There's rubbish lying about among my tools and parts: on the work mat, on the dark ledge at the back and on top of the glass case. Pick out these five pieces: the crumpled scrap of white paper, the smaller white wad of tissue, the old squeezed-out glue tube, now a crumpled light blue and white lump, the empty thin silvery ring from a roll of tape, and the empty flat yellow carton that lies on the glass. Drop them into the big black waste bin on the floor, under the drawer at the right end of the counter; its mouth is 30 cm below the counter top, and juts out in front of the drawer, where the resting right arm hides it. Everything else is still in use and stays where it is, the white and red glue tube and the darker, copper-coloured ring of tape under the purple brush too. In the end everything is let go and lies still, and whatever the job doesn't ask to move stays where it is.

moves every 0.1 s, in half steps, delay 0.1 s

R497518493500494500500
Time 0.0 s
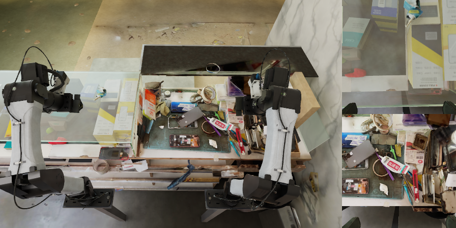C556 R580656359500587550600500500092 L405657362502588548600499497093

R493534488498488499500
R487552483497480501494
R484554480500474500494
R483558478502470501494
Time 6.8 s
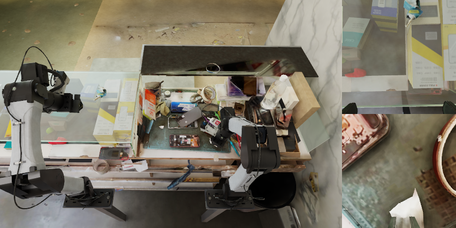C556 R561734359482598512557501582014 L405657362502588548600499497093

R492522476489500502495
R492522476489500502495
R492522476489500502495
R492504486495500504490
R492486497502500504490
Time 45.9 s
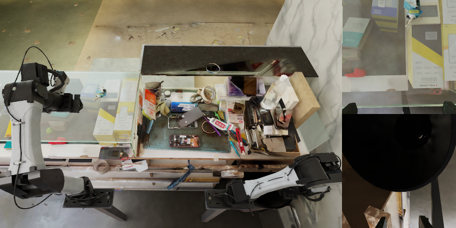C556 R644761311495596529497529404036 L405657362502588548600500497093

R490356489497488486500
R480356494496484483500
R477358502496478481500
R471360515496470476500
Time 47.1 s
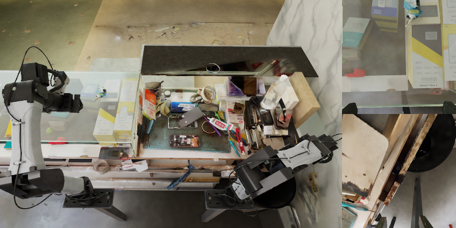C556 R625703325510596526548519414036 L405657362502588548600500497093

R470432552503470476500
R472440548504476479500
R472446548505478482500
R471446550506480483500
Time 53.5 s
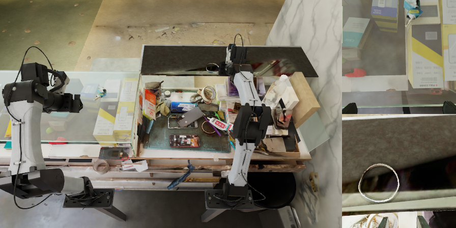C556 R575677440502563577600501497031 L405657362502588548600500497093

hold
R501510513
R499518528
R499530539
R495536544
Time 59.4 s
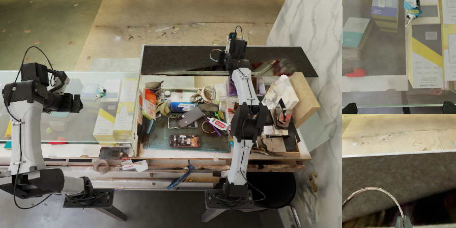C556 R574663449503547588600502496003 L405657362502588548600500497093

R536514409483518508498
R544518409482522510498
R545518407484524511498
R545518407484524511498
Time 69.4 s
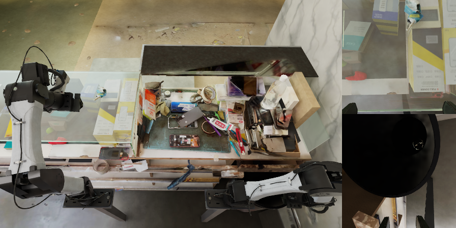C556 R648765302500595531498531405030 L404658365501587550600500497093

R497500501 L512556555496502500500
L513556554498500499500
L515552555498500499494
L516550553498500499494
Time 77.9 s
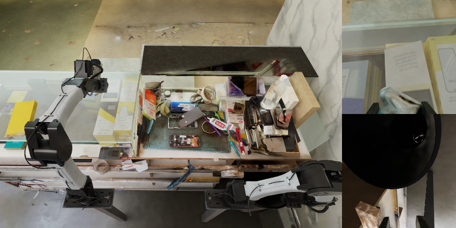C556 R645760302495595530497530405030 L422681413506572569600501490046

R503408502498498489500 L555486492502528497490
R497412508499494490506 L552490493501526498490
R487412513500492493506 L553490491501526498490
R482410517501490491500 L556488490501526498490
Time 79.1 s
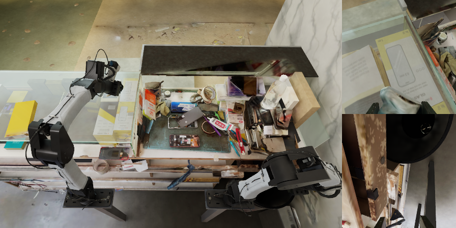C556 R633727309489595530508531405038 L442680409527571565593499462046

R484438537514484490500 L543480496505522496490
R480440539515484491500 L543480496505522496490
R468440543516482494500 L548480495505524496490
R456432550518478495500 L554480494505526496490
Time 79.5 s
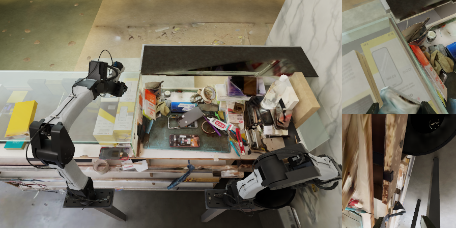C556 R626719315485593533516536408040 L447679407533571562589498454046

R475444539517484492500 L543480496505522496490
R474448541517482492500 L548480495505524496490
R463446543518480497500 L555482492503528495490
R464448541517480496500 L555484492502526497490
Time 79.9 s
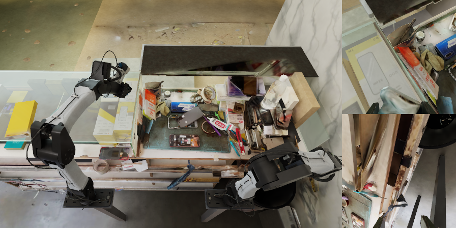C556 R619712320480591536524541412040 L453679406539570560584498446046

R469448542520482494506 L561488489502530497490
R463448543519480496506 L567494488502534497490
R455446545521478497500 L576498484500538496490
R455444545523478498500 L580502482500540496490
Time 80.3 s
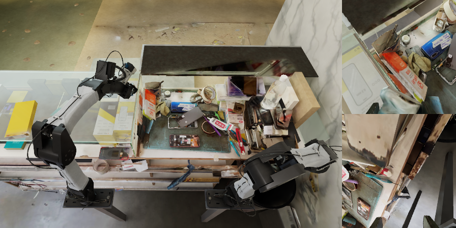C556 R612706326473588539533546417045 L461676403548568556577499436046

R453446544524478499500 L579508479500540496490
R450448544523478501500 L578508478499540494490
R448448545523476501500 L579506477499540494490
R448448545525476502500 L579506477500540493490
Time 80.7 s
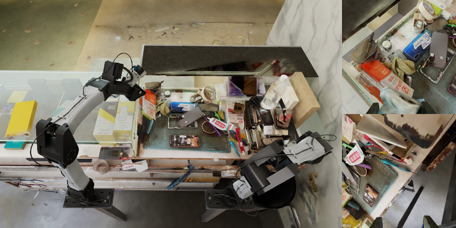C556 R603699332465584541540553425045 L472676398558567547564498424046

R447448542525478502505 L578506474500540493490
R445448541526478504505 L577506473500540493490
R442446539526478504500 L578504471502540494490
R442448539526476504500 L576506470500540493490
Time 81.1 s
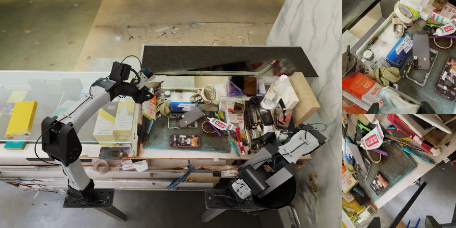C556 R594694338456579542547560435050 L483676394567565537550498414046

R440448538526476507500 L575506467500540493490
R439448537525476509500 L574508466500540493490
R437448536527478510505 L573508463500538493490
R435450535527478510505 L573508463499538490490
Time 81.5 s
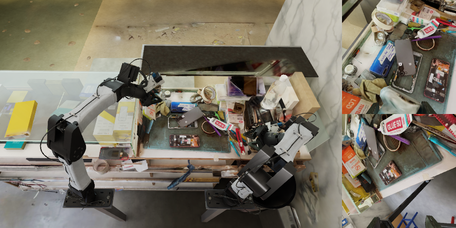C556 R584688343446574540552567447051 L493676388574563526534498406046

R435450532526478512500 L571506462499538490490
R433448531525478513500 L571506462499538490490
R433448531524478515500 L571506462499538490490
R432450528523478517500 L571508460499536490490
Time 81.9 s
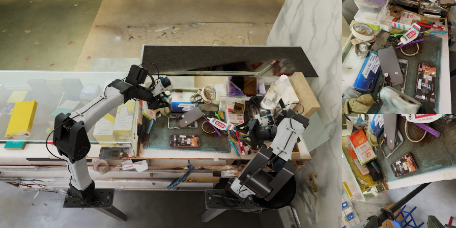C556 R574683347436567538554574460054 L503677382579560514519499402046

R432454528519478519506 L571510460498536492490
R431456527518480521506 L569510459498536492490
R430460529515480521505 L568508460498534489490
R430462529514482523500 L566510459498532489490
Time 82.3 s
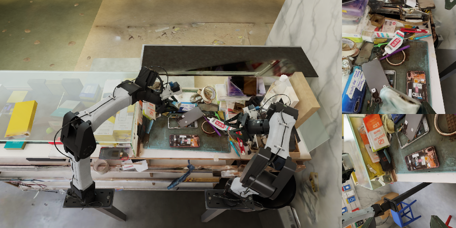C556 R562678351426559532553580474060 L513677375582557502503499400046

R432466533512482522500 L568510460496530491490
R432468533509484523500 L571508462499530490490
R454472523508492517500 L551506476498522492490
R458476521505494518505 L546508480497520493490
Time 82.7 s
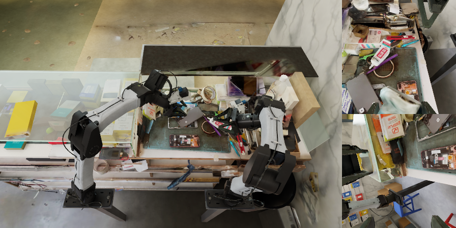C556 R551676355418552524550585484061 L522678369583555492490499400046

R460480522505494515505 L544508483497516493490
R457482523503492514500 L546510480497516493490
R471484515501496513500 L537512483496514495490
R478484517502500511500 L534510491496512495490
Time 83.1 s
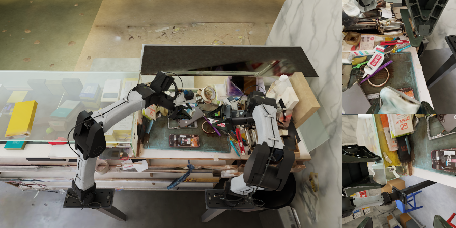C556 R545675357415548520547588487066 L528678365584553487485500401046

R479486518504500509500 L531508496496510495490
R479488515501500510500 L532508494496510495490
R481492512499500509500 L531510492495510497490
R483492513499500509500 L531512492495508497490
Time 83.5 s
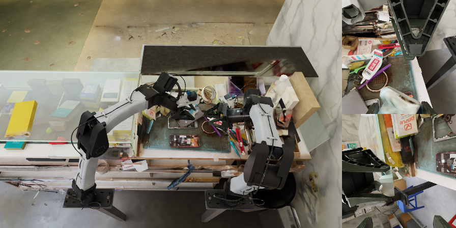C556 R542675360414547520545588489066 L531678365584553485482501402046

R482494510499500509500 L530512493495508497490
R484494511499498509500 L529512495494506498490
R486494508499500509500 L525512497494506498490
R491494506500500507500 L519512500494504498490
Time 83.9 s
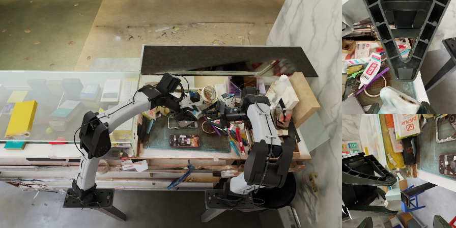C556 R540675362413546519544589488066 L534677363584552484481501402046

R494490501500500507500 L514514500494504498490
R496490500501500506500 L513516501494504498490
R496490500501500506500 L513516501494504498490
R496490500501500506500 L512516500496504500490
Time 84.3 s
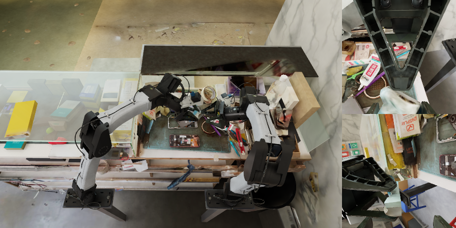C556 R540676362413546519544589488066 L534677363584552484481501402046

R496490500501500506500 L512516500496504500490
R496490500501500506500 L512516500496504500490
R496492500 L512516500496504500490
R496492500 L512516500496504500490
R498496499 L512516500496504500490
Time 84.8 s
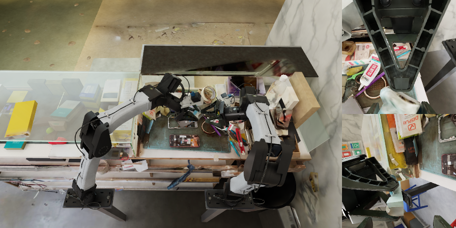C556 R539675362412544519542590487066 L534677363584552484481501402046

R500496500 L512514500496504500490
L507506500497504498490
L506498499
L504492498
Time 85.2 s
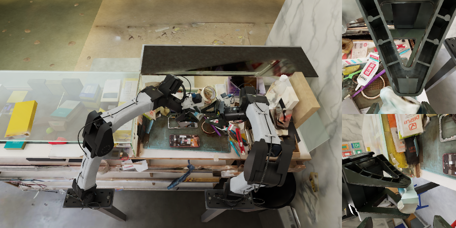C556 R539675362412544518542590487066 L535680363583552482480499402046

L503492499
L503494499
L503494499
L503494499
L503494499
L503494499
L503494499
L502496501
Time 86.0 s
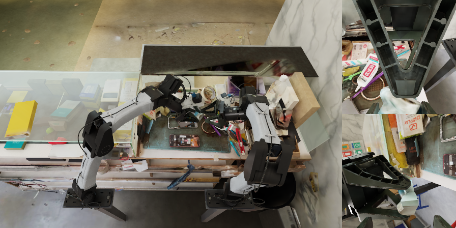C556 R539675362412543519542590488066 L535680363584552482479499402046

hold
hold
hold
hold
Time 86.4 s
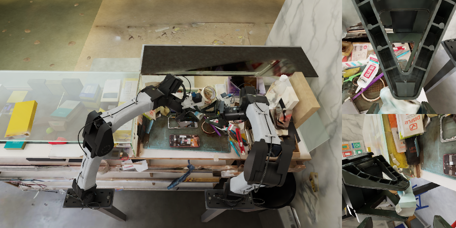C556 R539675362412543519542590488066 L536679363584551482479499402046

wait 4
R491508504500500500496
R482512505
R481514500494500501500
R481516497489502502493
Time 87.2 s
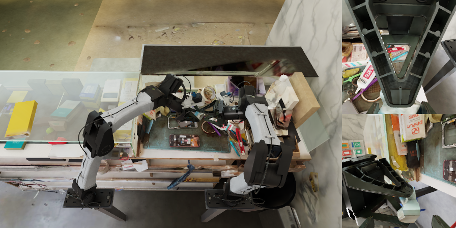C556 R538675364412543520542590493063 L536679363584551481479499402046

R484518499489502502493
R482518498487502501500
R485516498487502501500
R484516499488504500494
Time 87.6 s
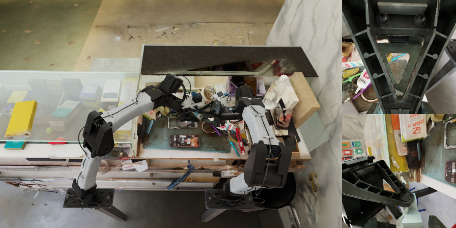C556 R535676364411542520542591494056 L536679363584551481479499402046

R486518500488504500494
R487518499487504499500
R492518497487504499460
R497516498489504498460
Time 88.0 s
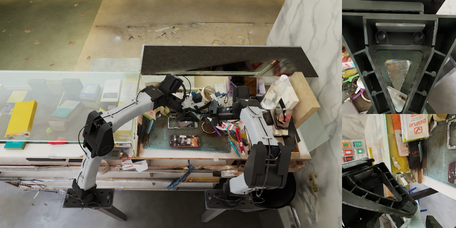C556 R533677365411541520541591493040 L536679363584551481479499402046

R498514496490502496478
R496506495493500500491 L499504497
R496506495496500500492 L501504498
R496506495496500500492 L499504497
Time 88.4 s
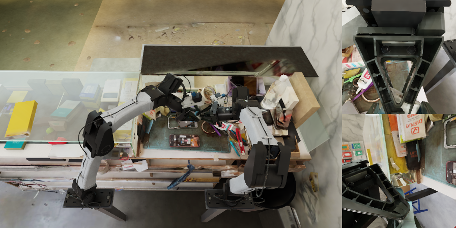C556 R533678365412543520542590491017 L536679363584550481478500402046

R496506495
R496506495 L501504498
R496506495 L499504497
R496506495 L499504497
R496506495 L500504500
R495506497 L500504500
R495504497
R497504498
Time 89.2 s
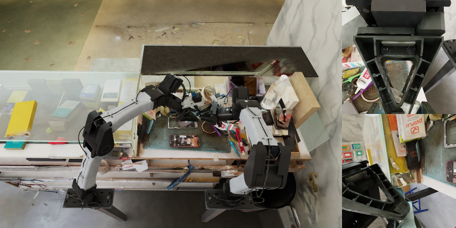C556 R533678365412543520541590490017 L536679363584550481478499402046

R497504498
R497504498
R497504498
R497504498
R497504498
R497504498
R497504498
R497502498
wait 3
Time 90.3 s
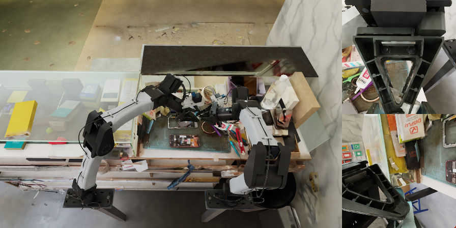C556 R533679365412543520542590489017 L536679363584551481478499402046

L500500500500500500540
L500500500500500500540
L500500500500500500535
R512496508 L499498497500500500509
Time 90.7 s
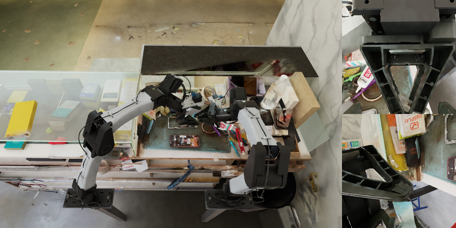C556 R531679364412544518542590489017 L536679364584551482479499402086

R512496508 L500498496
R510496506 L499498494
R510496506 L500498493
R510496506 L500498493
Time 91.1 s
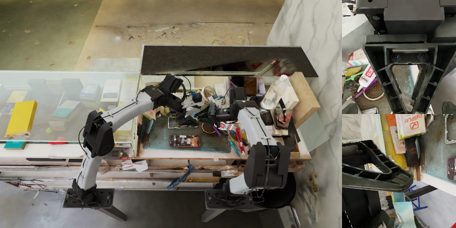C556 R531679364412544518542590489017 L536679364584552483480500402092

R523490498503504499490 L482492498
R534482491507504500490 L467488503497500501500
R549470486517508496490 L446482513496494502500
R557460484526508493490 L432476518496490502500
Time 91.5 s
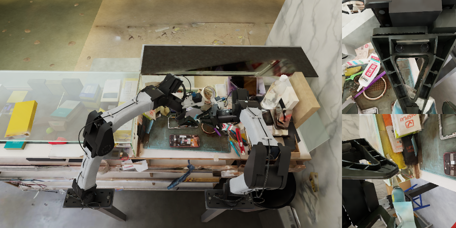C556 R535680362412545518542589484017 L535680364584552483480500402092

R566458482528512489490 L417466526496486502500
R567462484527514487490 L411456531501482503500
R571466488527516484490 L414454528501482503500
R573474490525518480490 L417456523501482503500
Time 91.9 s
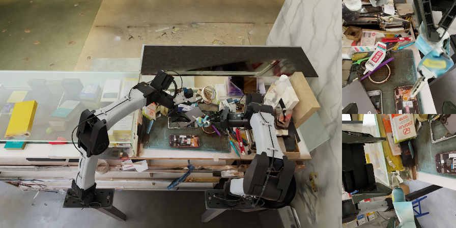C556 R545675357416546528543589485017 L525679370583555488488496401092

R576480489521522478490 L419460520500480504500
R575482486519524474490 L418464521498478506500
R577488483514526474490 L416464520498476506500
R576494482510526473490 L414466519497474505500
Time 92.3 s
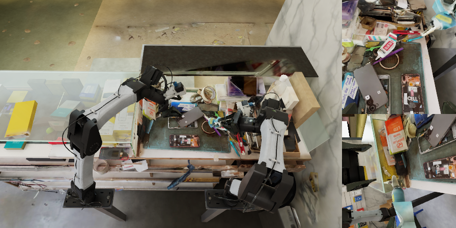C556 R556673353425550543548586483017 L515677375581558497499496400092

R577500480506528473490 L414468516497474505500
R576504477503528473490 L413470514496472507500
R578508474498530473490 L414472512496472507500
R577512473496530473490 L413474511494472506500
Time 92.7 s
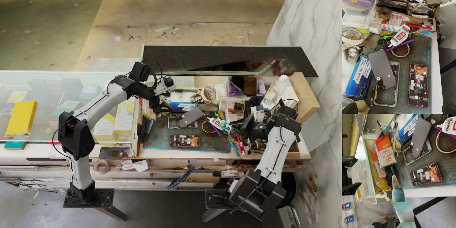C556 R567673349439557555553581475017 L503674380579561507513495401092

R576514470494530475490 L411474510494472506500
R575516467492530476490 L412476508494470506500
R574520466489530476490 L412476504496470507500
R572522465488530478490 L412478501494470506500
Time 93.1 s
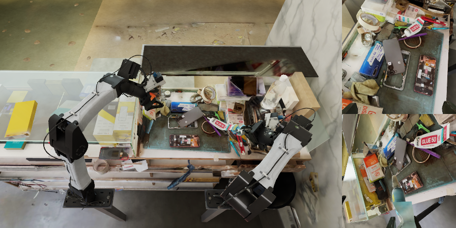C556 R579674345457564563555574462017 L492673384574565518528494404092

R570526461486530481490 L410478500494468506500
R569528459485530483490 L411480498494468506500
R569530459482530484490 L412482494494468506500
R567530457481530485490 L412484494494468506500
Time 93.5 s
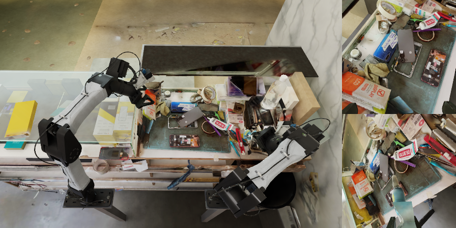C556 R590677339474571566552567448017 L480671387568568528543494410092

R568530456483530487490 L411484491494466506500
R573530456483530487490 L410486488494466506500
R571530455481530488490 L411486486494466506500
R569532454482528491490 L411488484494466506500
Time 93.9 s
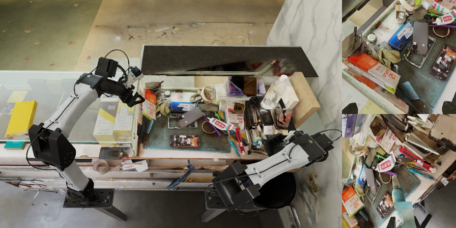C556 R600681333489577563546560434017 L467670388560571537557494418092

R569536454481528493490 L412490482494466506500
R568538453482528495490 L411492479494466506500
R566538452481528497490 L412490477494464506500
R564538451481528500490 L413492473494464506500
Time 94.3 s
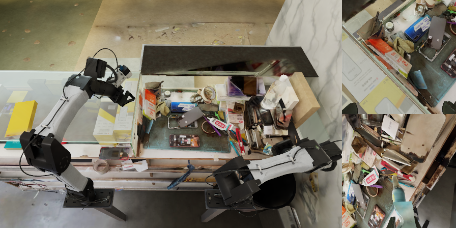C556 R610685327502581558538553424017 L455670389550574545571495429092

R564540451481526500490 L414492471494464506500
R563542450483526501490 L413494469494464506500
R562544451483526501490 L414494467495462504500
R560546450483524504490 L414496464495462504500
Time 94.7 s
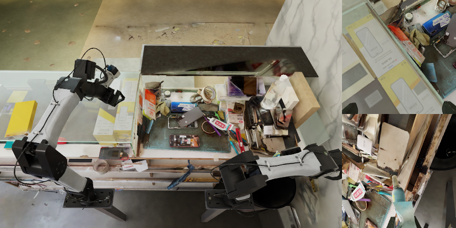C556 R620690320510585551528547416017 L443669387539577551582497443092

R557548451485524505490 L416496461495462504500
R557550451485522505490 L417498459495462504500
R553552453485522505490 L419500456495462504500
R552554455485520505490 L420500454492462505500
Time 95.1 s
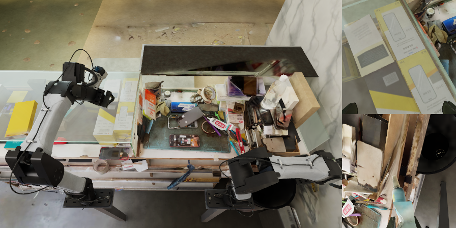C556 R629697314514588545518543411017 L430668384526578556591498459092

R548560457486520508490 L421500452494462506500
R547562459487518509490 L421500452495460504500
R545564460487518509490 L422502448495460504500
R542566463487516509490 L424502445495460504500
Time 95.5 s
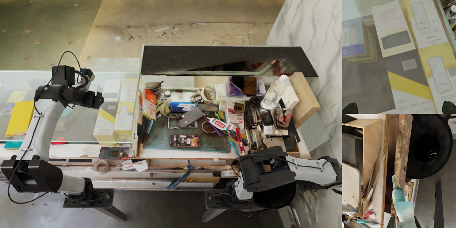C556 R637705310516590540510539408017 L419668380513580558597501477092

R539568465489514510490 L426502441497460505500
R536572469489514510490 L427504439497460505500
R533576471491512511490 L450504452496470502500
R531576474492510509490 L470504465497482501500
